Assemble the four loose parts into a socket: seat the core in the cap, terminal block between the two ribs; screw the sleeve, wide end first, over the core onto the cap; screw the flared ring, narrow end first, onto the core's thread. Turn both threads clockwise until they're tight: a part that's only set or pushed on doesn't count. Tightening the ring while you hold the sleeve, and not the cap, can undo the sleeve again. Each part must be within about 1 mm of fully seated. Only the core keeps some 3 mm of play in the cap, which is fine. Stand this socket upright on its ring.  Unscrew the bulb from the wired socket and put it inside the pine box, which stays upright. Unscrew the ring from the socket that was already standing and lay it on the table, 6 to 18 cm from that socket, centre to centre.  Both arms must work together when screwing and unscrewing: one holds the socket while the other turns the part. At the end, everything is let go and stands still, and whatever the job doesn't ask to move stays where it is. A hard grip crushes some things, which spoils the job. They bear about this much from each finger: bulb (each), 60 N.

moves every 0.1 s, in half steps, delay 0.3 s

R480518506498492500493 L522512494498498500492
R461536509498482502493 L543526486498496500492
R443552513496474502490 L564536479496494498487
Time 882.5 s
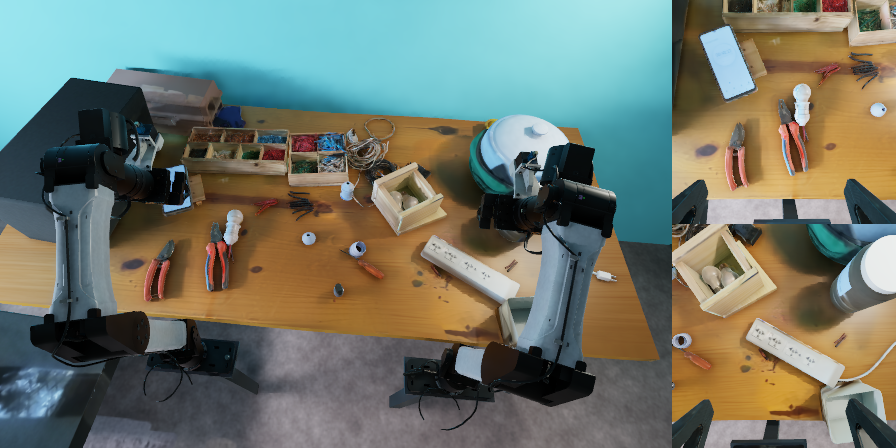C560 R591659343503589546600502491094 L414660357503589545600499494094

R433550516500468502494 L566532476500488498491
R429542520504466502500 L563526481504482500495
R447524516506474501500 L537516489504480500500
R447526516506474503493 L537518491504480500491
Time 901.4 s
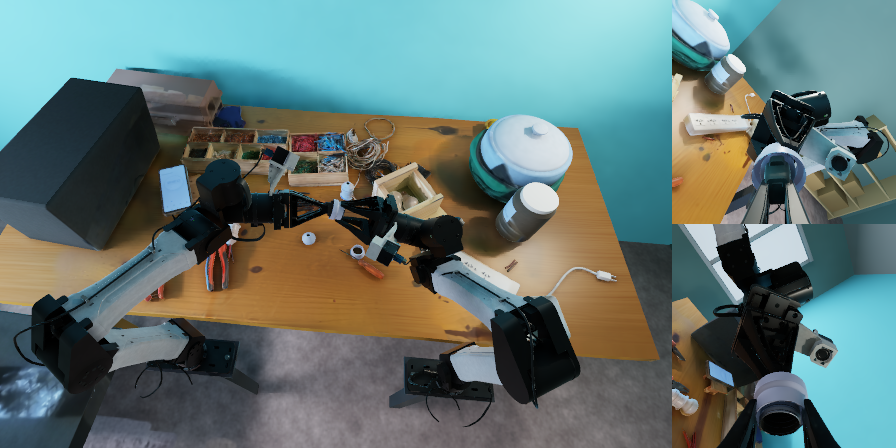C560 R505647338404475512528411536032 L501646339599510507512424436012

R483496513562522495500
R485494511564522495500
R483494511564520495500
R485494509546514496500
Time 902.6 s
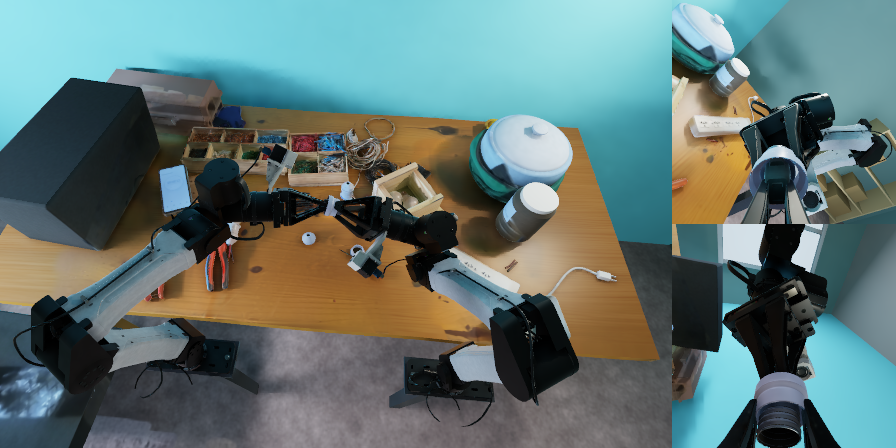C560 R503646339404475514522405479032 L500646340599510509514424436012

L501502494
L501502494
L502502496
L502502496
L502502496
L502502496
L502502496
L502502496
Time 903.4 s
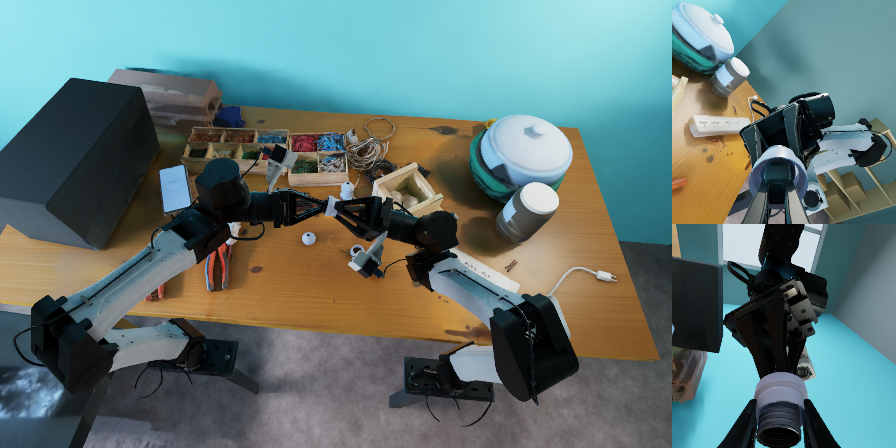C560 R503646339404475514522405480032 L500646340599510509514424436012

L502502496500504500524
L502502496500504500524
L500502500500500500515
L500500502502500500514
L500502502502500500514
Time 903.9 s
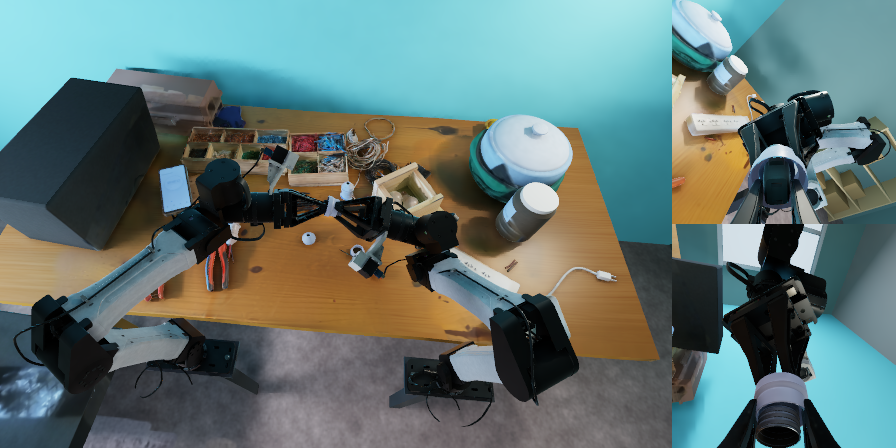C560 R503646339404475513522405480032 L501646339599510508513424436021

L498502502502500500514
L484498503502500500514
L472494504502500500514
L461508513501500510517
R501500506 L453524518500500518516
R505496508504504502500 L458550530499496532517
R504494506504504502500 L471574537498496544506
R502496506 L483562534501496536500
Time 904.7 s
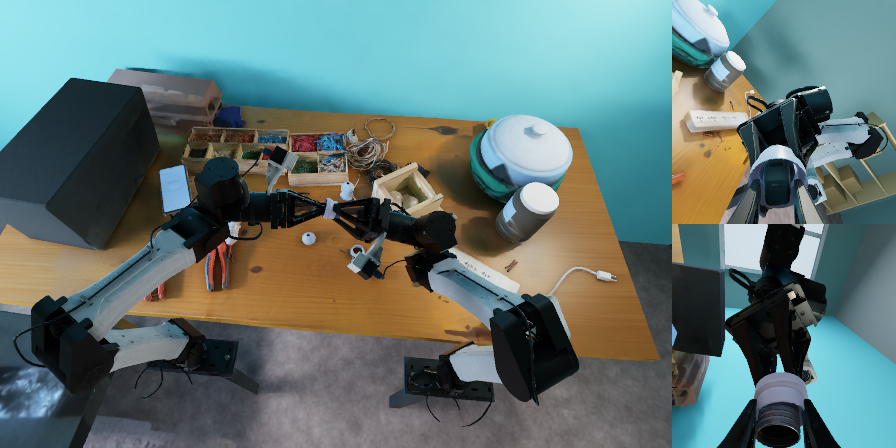C560 R502647338404476512521404481032 L498647339599513505513424436036

R500498504 L481572538502494542500
L477588540500492548500
L477564542503490540500
L474570544506488544506
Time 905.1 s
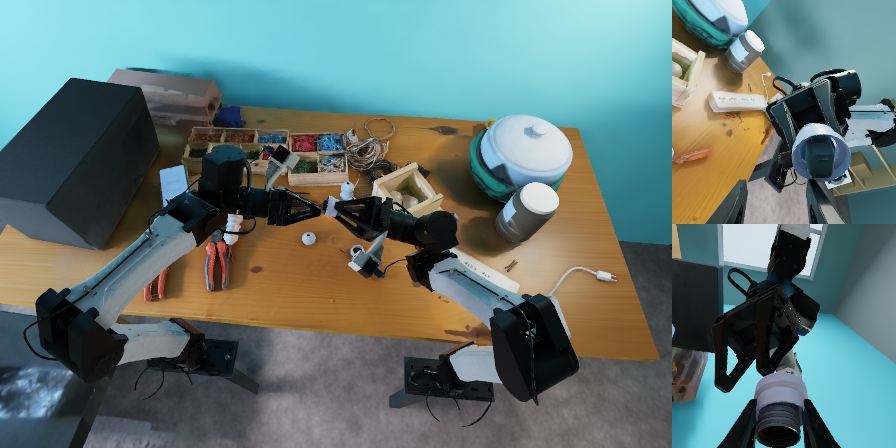C560 R503646339404475514522404480032 L496656341596529500523426437042

L472578547508488547506
L474560544507488540500
L474570546508490544500
L472576547506490550500
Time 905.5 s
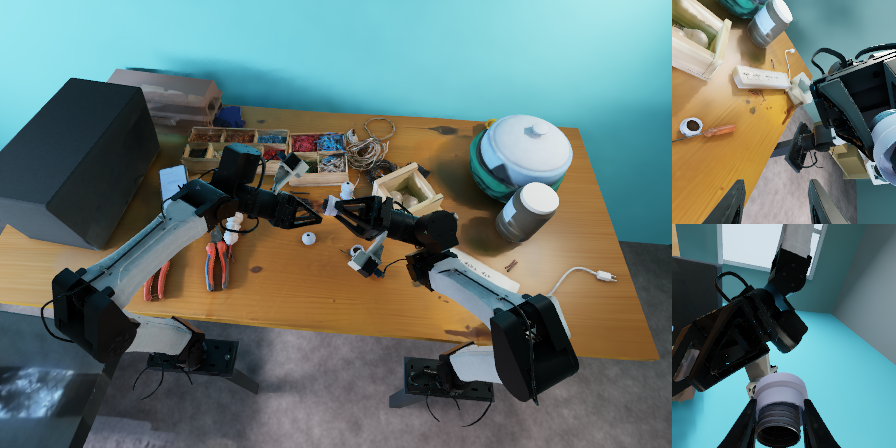C560 R503646339404475514522405479032 L495667345588547499536431438047

L474558544507492542500
L472568545508492546506
L468574545506492550506
L471558543507492542500
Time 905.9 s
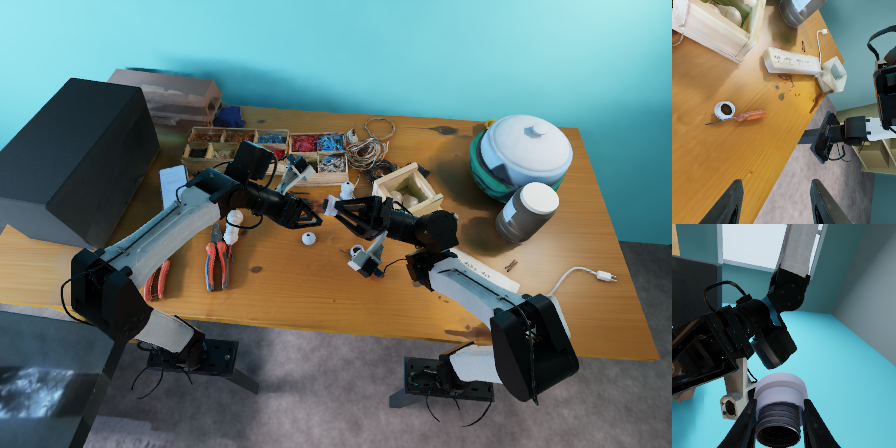C560 R503646339404475514522405479032 L495677350578563499549439438047

L470566545506492548500
L466574547506492552500
L469558543508492544500
L463568543506492548500
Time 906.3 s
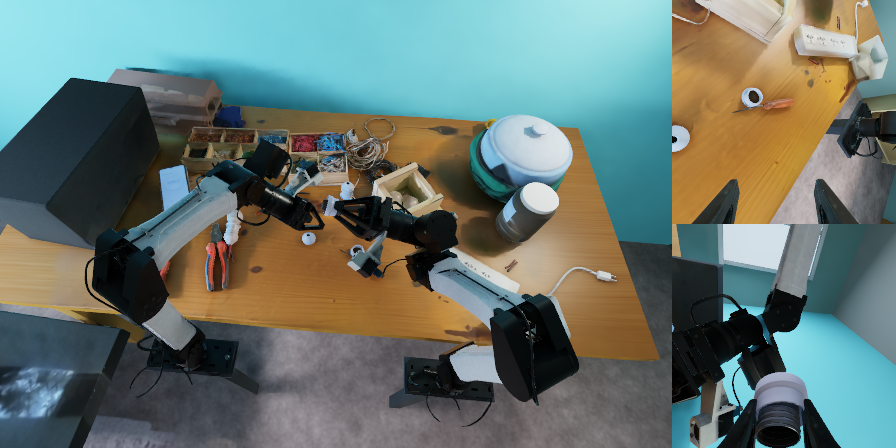C560 R502646339404475514521405479032 L494687353565576498558448438053

L460574546506492552500
L463556543508492544500
L461566543506494548500
L457568544504494552500
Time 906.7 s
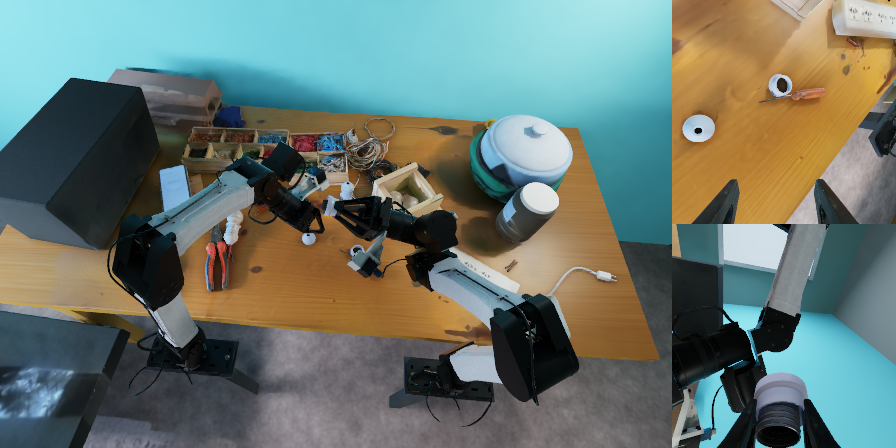C560 R502646339404475514521405479032 L493697357550587498567460437053

L463552543506494546500
L461556539506494546500
L455550534506494544500
L457544538505494542500
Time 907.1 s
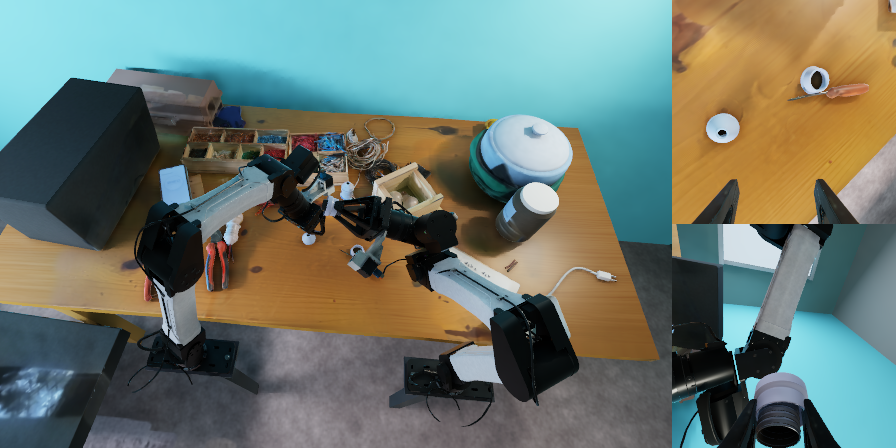C560 R502646339404475514521405479032 L493708361533594498572473436053

L459540534505494538500
L460526527504494530500
L460520523504494528500
L462516523504492526500
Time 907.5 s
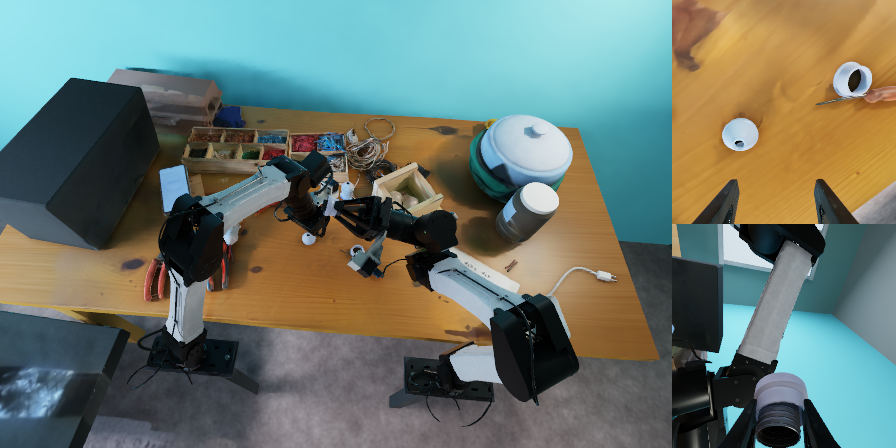C560 R502646339404475514521405479032 L492715364519598498575484436053

L464518525504494526500
L464522521502494526500
L464522521502494526500
L464520521502492524500
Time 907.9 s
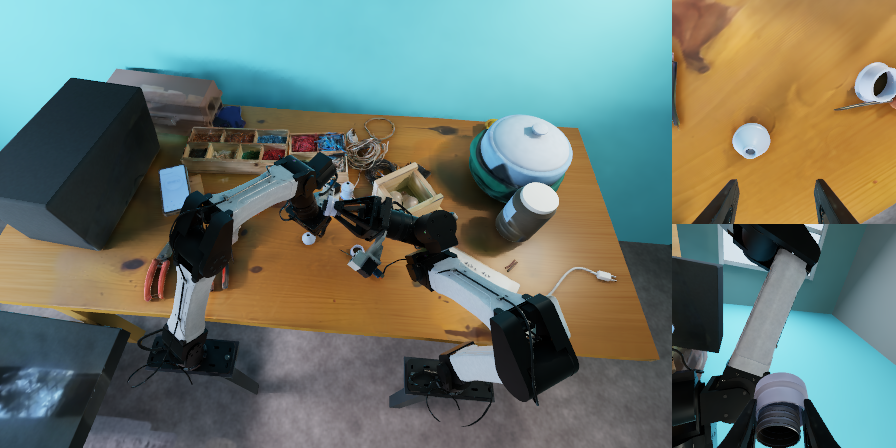C560 R502646339404475514521405479032 L491718366513599499575490435053

L466516521504492522500
L465510517504492520500
L465504517503492518500
L467502515503492516500
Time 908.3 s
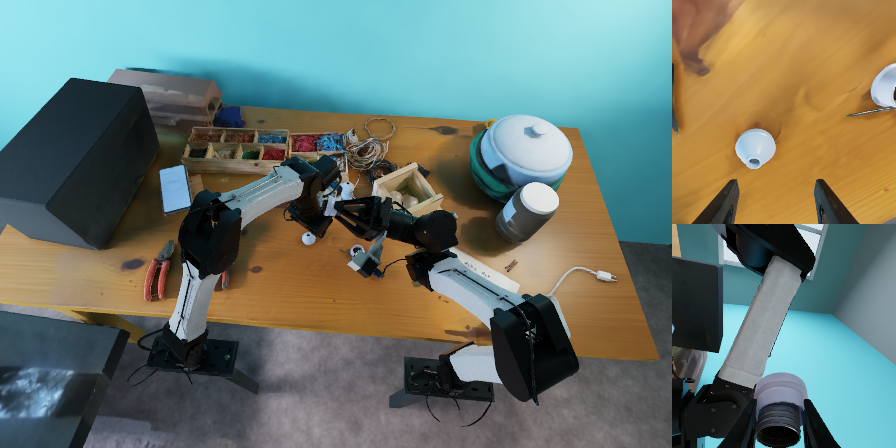C560 R502646339404475514521405479032 L491721367508600498576493435053

L467502515503492516500
L467504515503492516500
L473504512503494514500
L481502508501496508500
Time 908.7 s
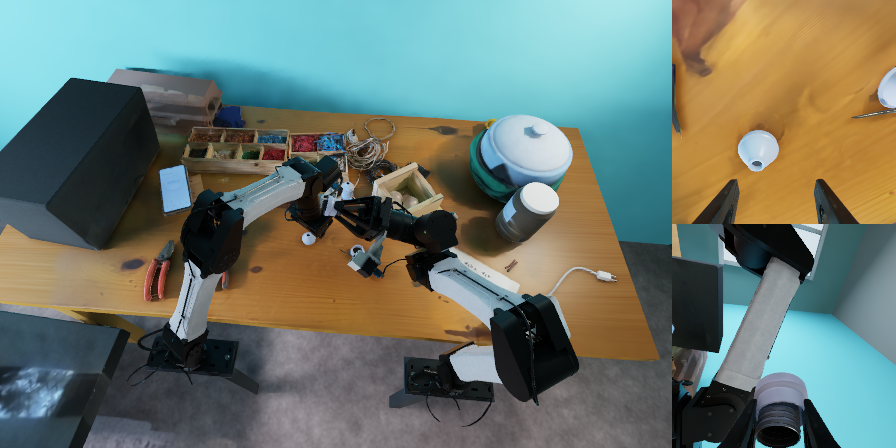C560 R502646339404475514521405479032 L490721367505600499576495435053

L486500505
L492498505
L494498504
hold
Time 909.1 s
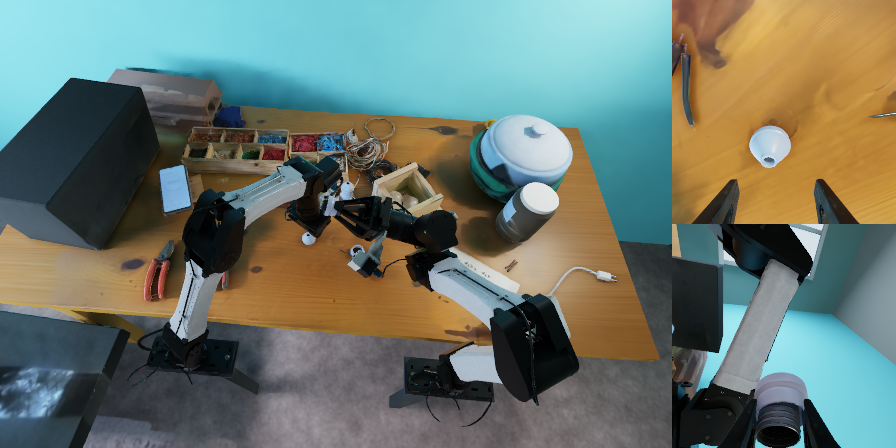C560 R502646339404475514521405479032 L488722368500600500577500436053

hold
hold
hold
L502518500
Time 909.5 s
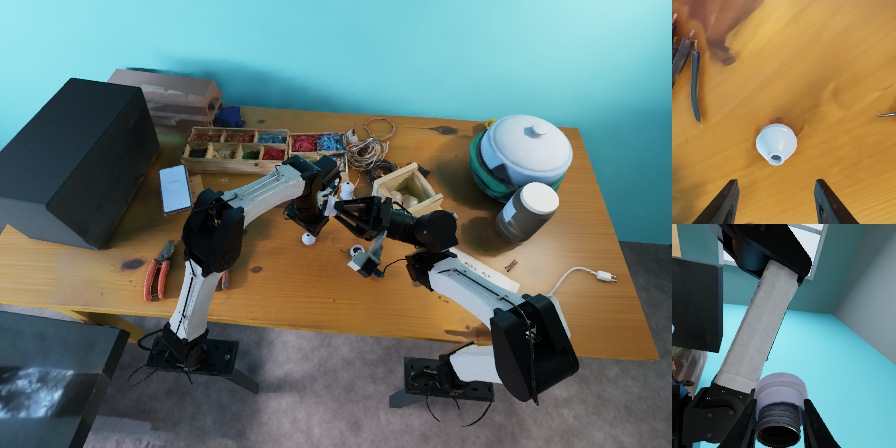C560 R502646339404475514521405479032 L487721368500600500577500437053

L502534500
L500544500
L498548498
L498542500
L498534500
L500530500
L500530498
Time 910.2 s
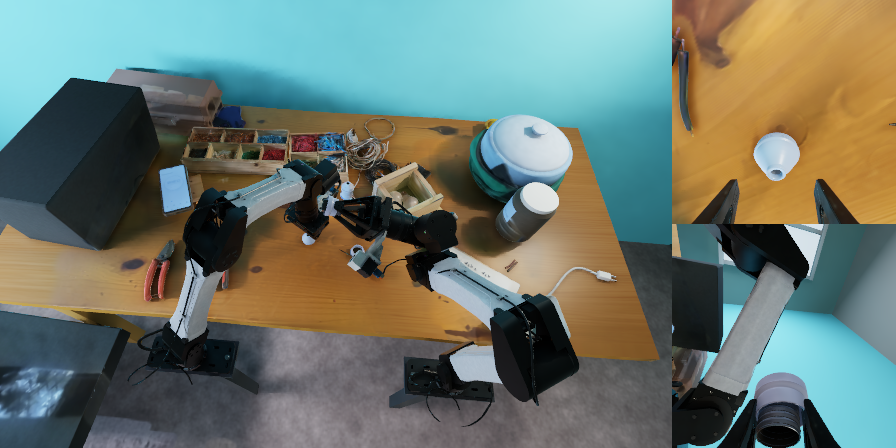C560 R502646339404475514521405479032 L486727368499600499577500437053

L498532498500500500500
L498534496
L498528496
L498520496
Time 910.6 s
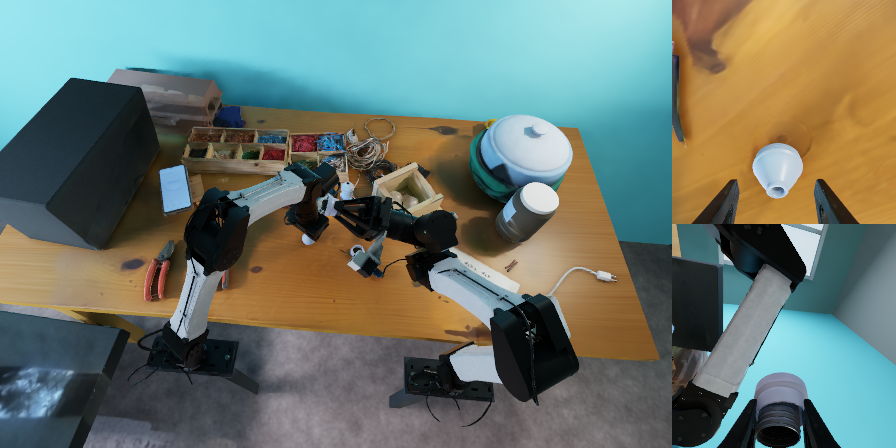C560 R502646339404475514521405479032 L487729369500600500578500437053

L498514496
L498512496
L498512494
L496514494
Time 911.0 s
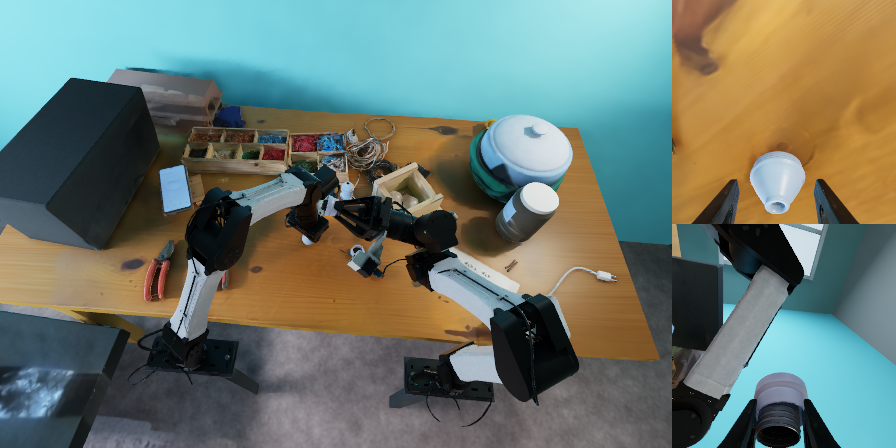C560 R502646339404475514521405479032 L487731369500600500578500437053

L498510494
L500506498
hold
hold
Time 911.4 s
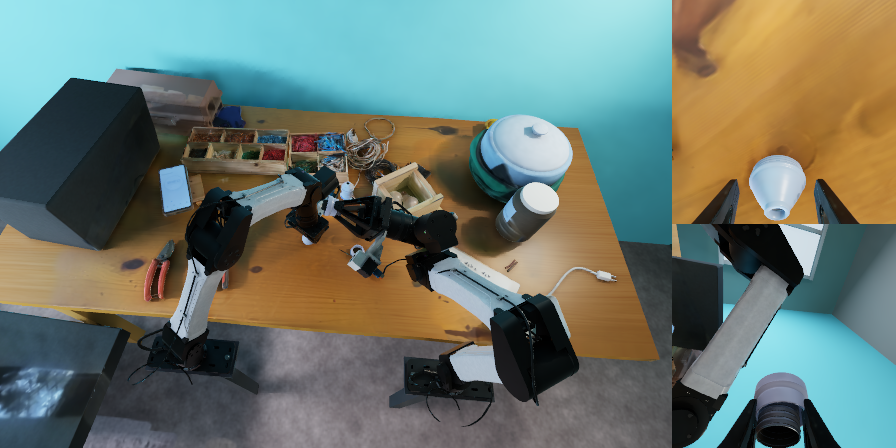C560 R502646339404475514521405479032 L486732368500600500578500437053

hold
hold
L500500500500500500494
L500500500500500500494
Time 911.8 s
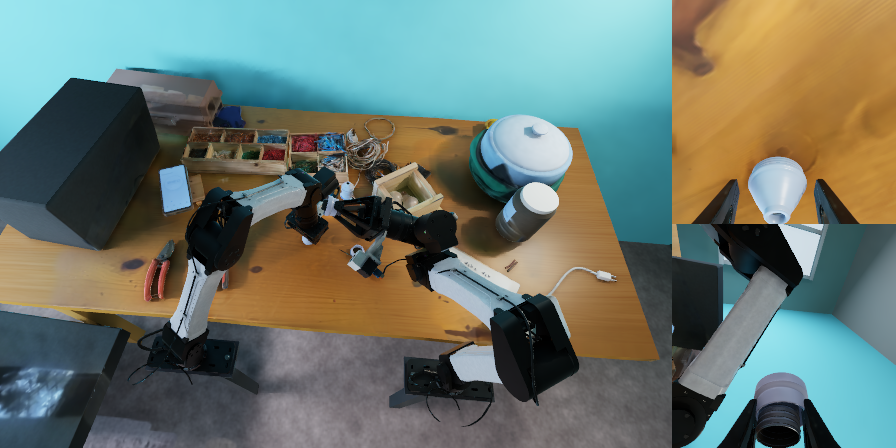C560 R502646339404475514521405479032 L486733369500600500578500437053

L500500500500500500488
L500500500500500500488
L500500500500500500488
L500500500500500500488
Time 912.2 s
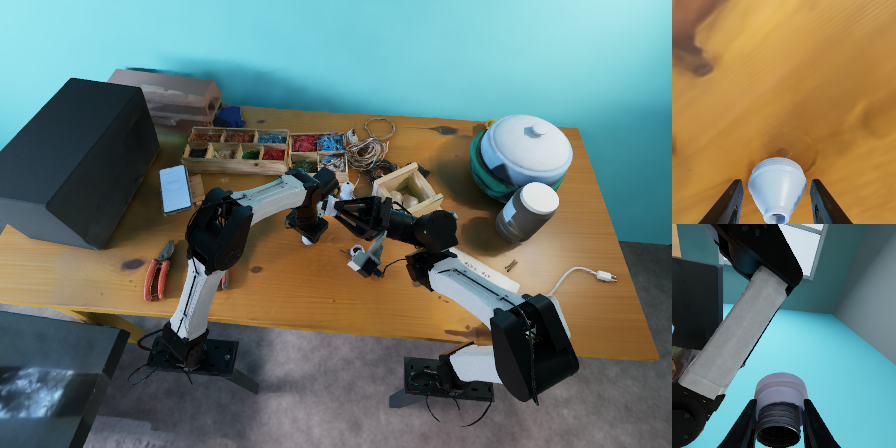C560 R502646339404475514521405479032 L486733369500600500578500437043

L500500500500500500494
L500500500500500500494
L500500500500500500494
L500500500500500500504
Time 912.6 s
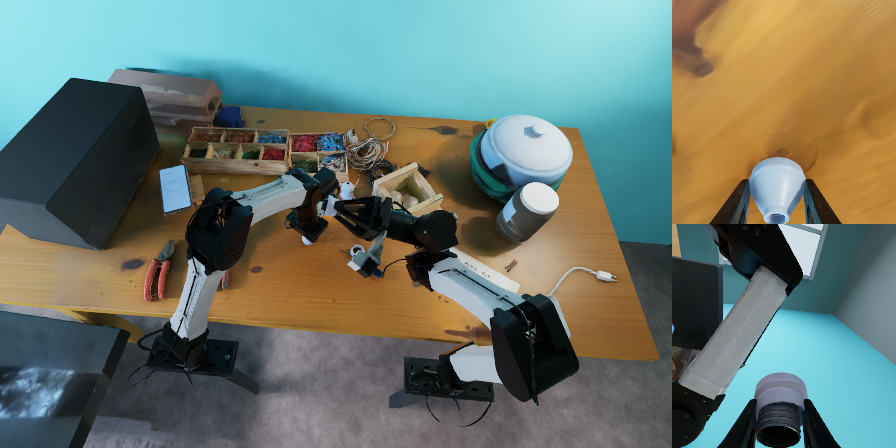C560 R502646339404475514521405479032 L486733369500600500578500437038

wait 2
L500484500
L498466498
L497434492499500492500
L497404484498502482500
L498374474499504466504
L501350468500506452504
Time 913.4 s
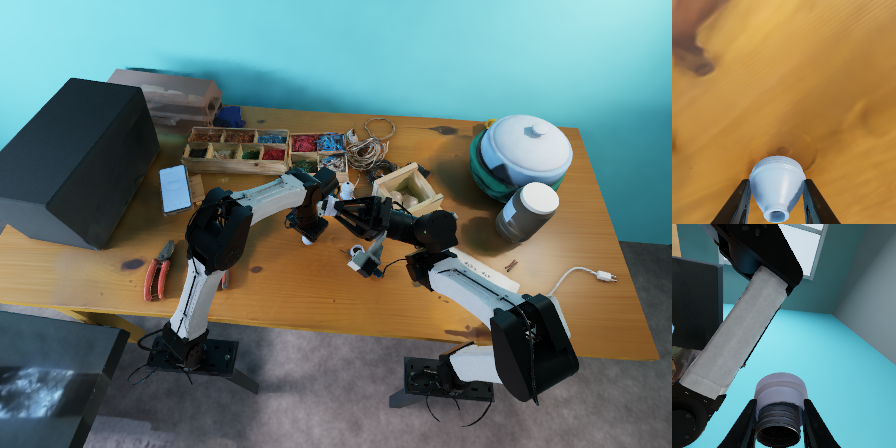C560 R502646339404475514521405479032 L486732368500600500578500437034

L502342458501508442504
L506352451499510440504
L510362447497512440504
L514366447495514438504
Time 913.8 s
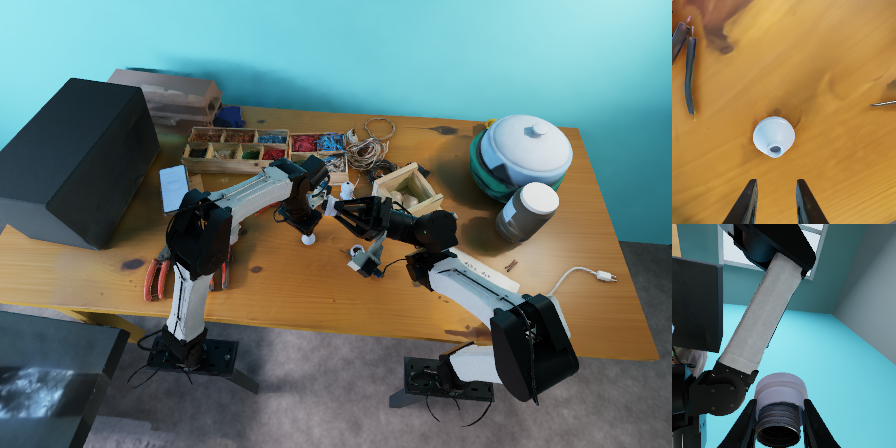C560 R502646339404475514521405479032 L484715366517599499577486438026

L514364447497514438504
L511360443497514436504
L511358441499516436504
L511356439498516434504
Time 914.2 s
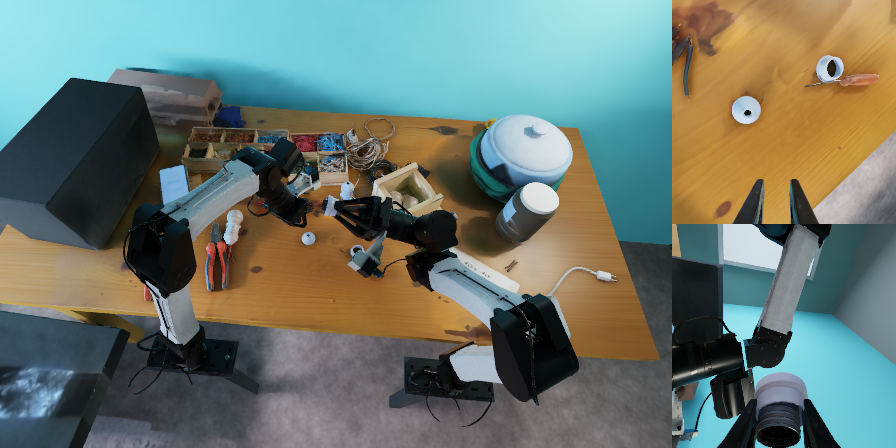C560 R502646339404475514521405479032 L484698360542591497570465438017

L511356437498516434504
L511356435498516434504
L509354435498516434504
L506350433500516434504
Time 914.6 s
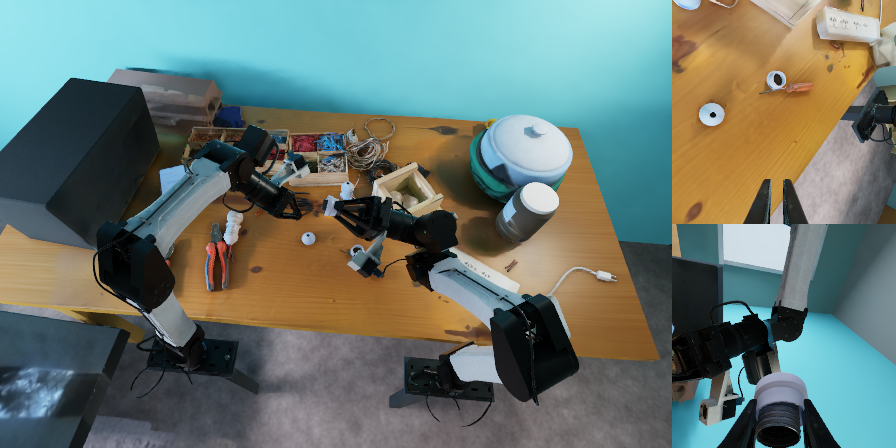C560 R502646339404475514521405479032 L483680355565575495557446438008

L504348433500516434504
L504346433500516432504
L519362436501514438500
L533380441503512446500
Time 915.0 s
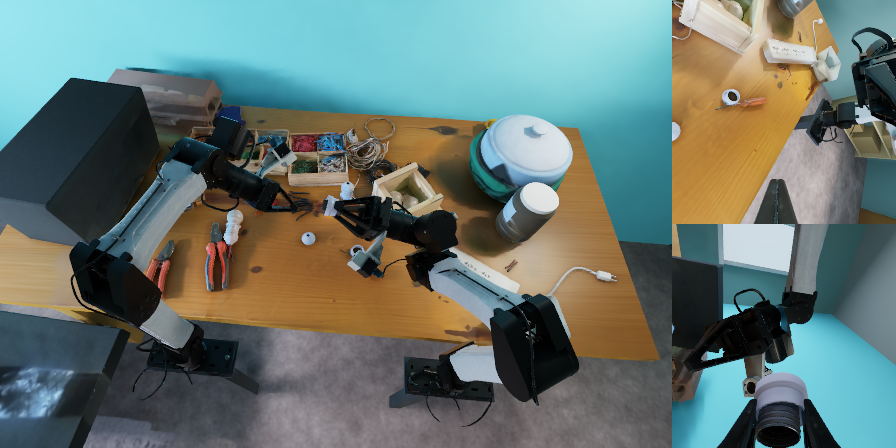C560 R502646339404475514521405479032 L483662349583555492538432438000

L536414455505510459500
L534436469508510471500
L526452480508508479500
L517462485509506485500
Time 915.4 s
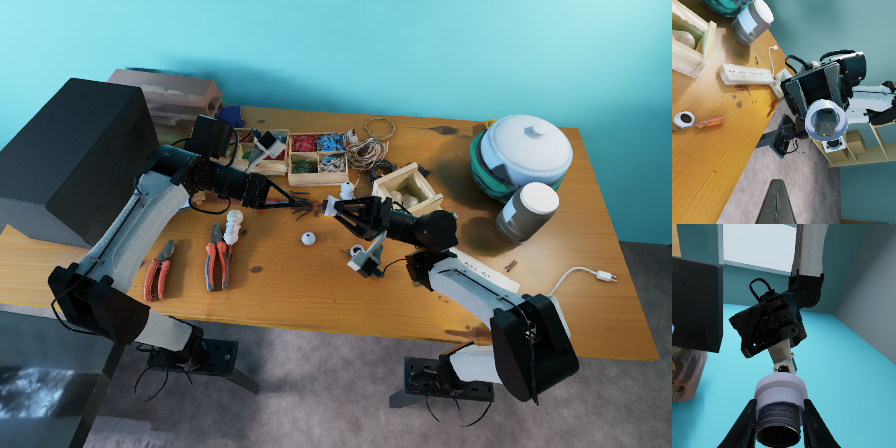C560 R502646339404475514521405479032 L486649343593535489522423440000

L511464483511506487500
L504462482511506487500
L502466480511508489500
L502466478511508489500
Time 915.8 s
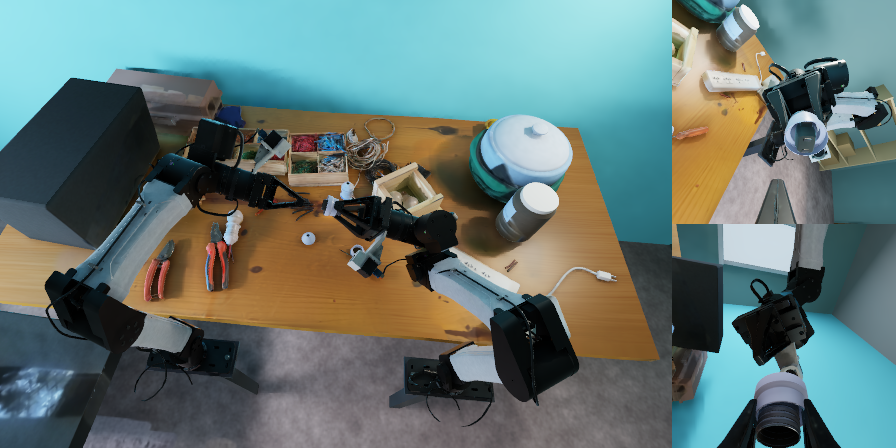C560 R502646339404475514521405479032 L489648343594531489518422441000

L502466478513508489500
L500468480511506491500
L499476484509504493500
L499488492506502496500
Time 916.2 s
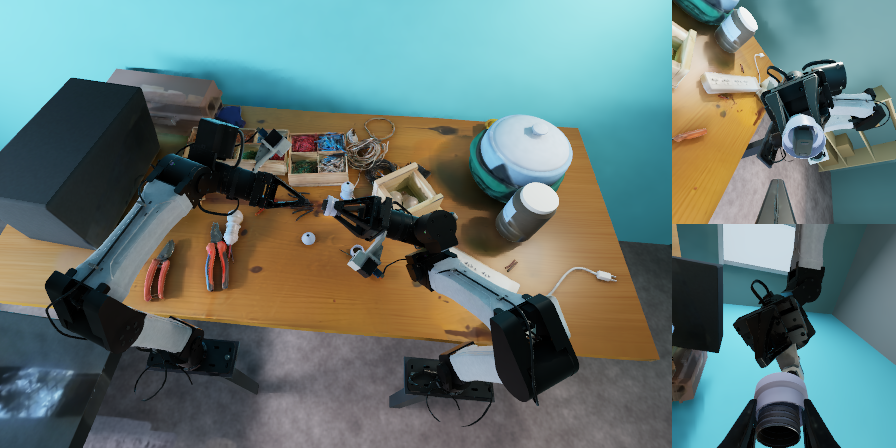C560 R502646339404475514521405479032 L490647343595529488517422440000

hold
L502504504
L500506502
L500506502
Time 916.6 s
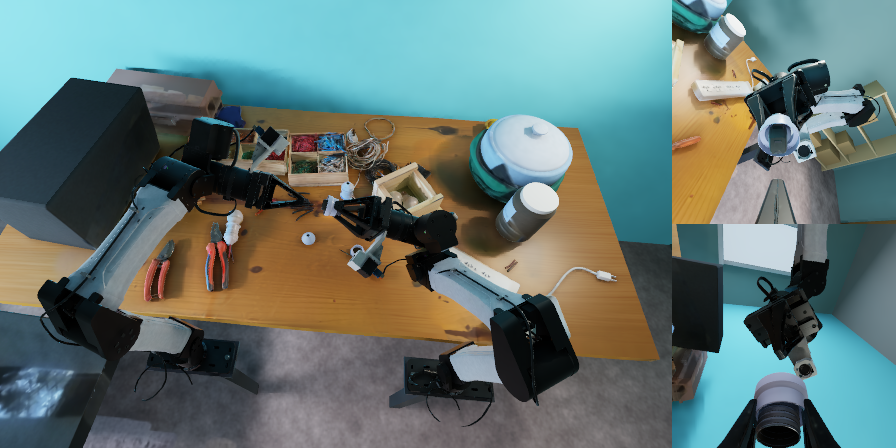C560 R502646339404475514521405479032 L490643341596526488512425435000

L500506502
L500504502
hold
hold
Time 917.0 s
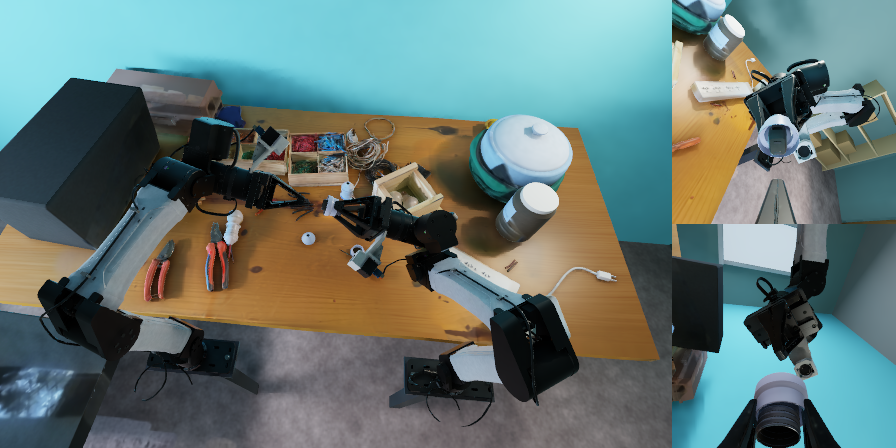C560 R502646339404475514521405479032 L490643341596526488512425435000

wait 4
L501522510499500510514
L499540516500498520510
L500568526501496532514
L497582532505496542507
L494572527507496538500
L492574529509496541509
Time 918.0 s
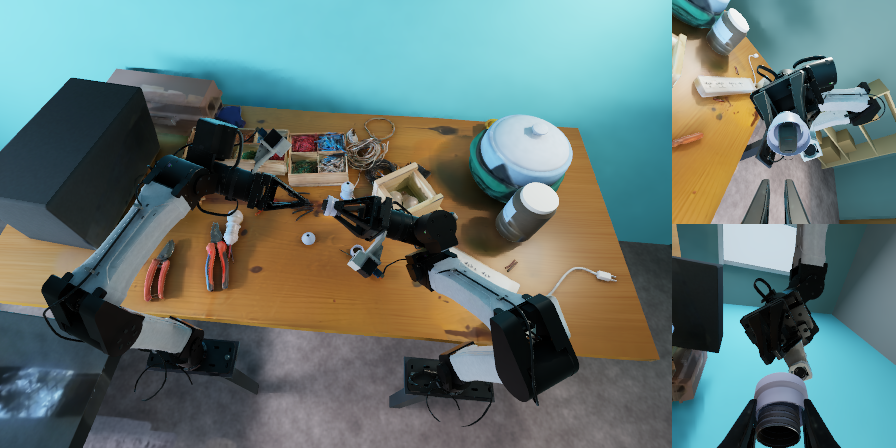C560 R502646339404475514522405479032 L490648342594532487517424437014

L490580529508496544509
L492568527509496539505
L491576531507496542510
L489580533508496544510
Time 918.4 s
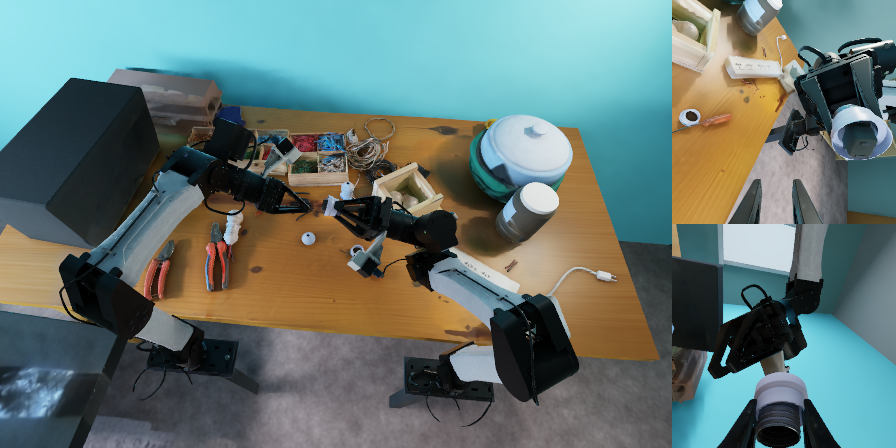C560 R502646339404475514522405479032 L490660346586549489532429437027

L489568531507496540505
L489574533507496542510
L487578535508496546509
L489566531507496540505
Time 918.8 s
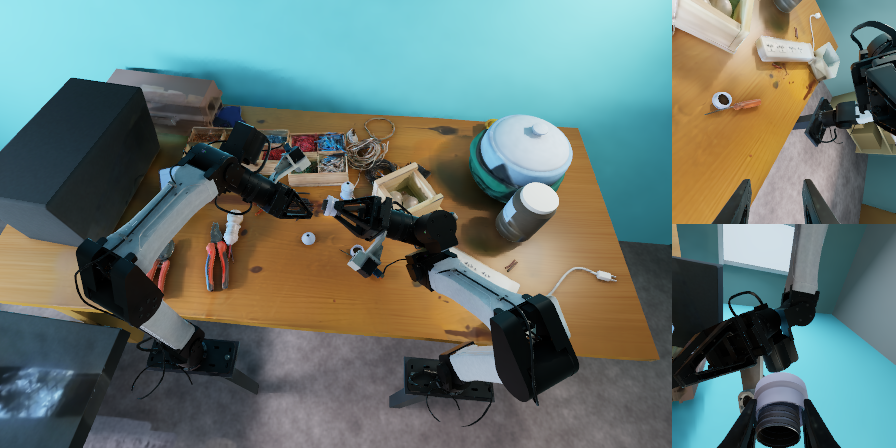C560 R502646339404475514522405479032 L490672350576564490545437436036

L487574533508496544510
L483578536508496546510
L485566533507496540505
L485572535506496544500
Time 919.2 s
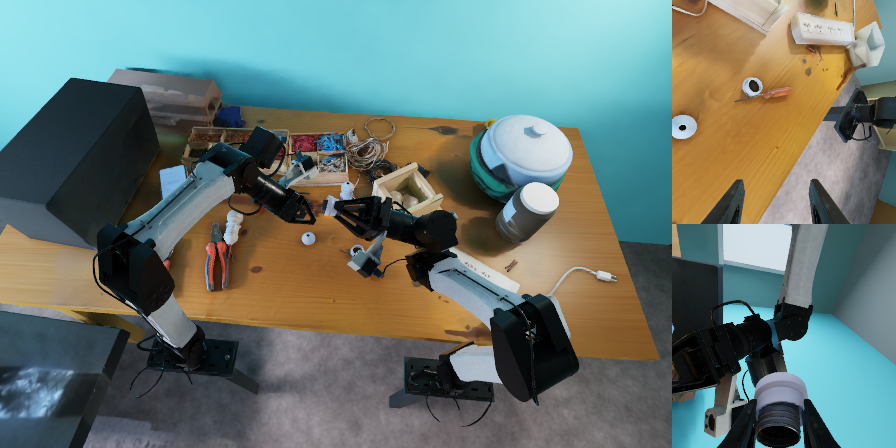C560 R502646339404475514522405479032 L489683354563578492557448436050

L483576538506494546500
L485564535505494542500
L483572534504494544500
L479574538506492546500
